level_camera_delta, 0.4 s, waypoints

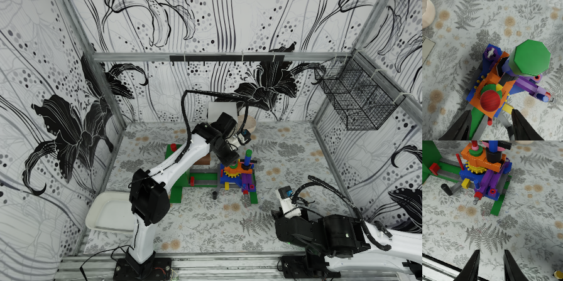R 225 682 257, -23 69 68, 95 1 32, 30. L 82 680 480, 43 87 23, 47 0 -88, 45. Camera 884, 0 77 64, 100 0 0

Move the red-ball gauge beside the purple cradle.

R500500500500500500499 L508522507500500497501
